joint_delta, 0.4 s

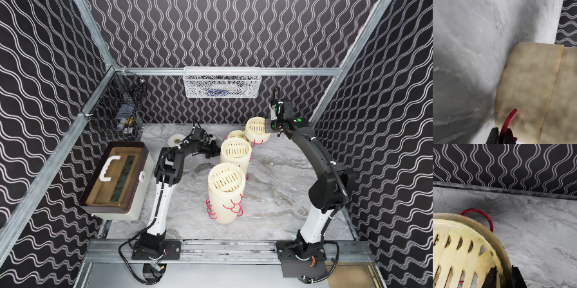R joints 13 107 106 -43 7 4, 512 -212 252, 71 5 -70, 9 -100 2, 15. L joints -9 145 108 -20 56 -38, 502 21 25, 8 -88 -47, 7 -47 88, 7. Camera -115 57 895, 62 0 -79, 0 -100 0

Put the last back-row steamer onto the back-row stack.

R554563632442478486485 L500500500500500500498
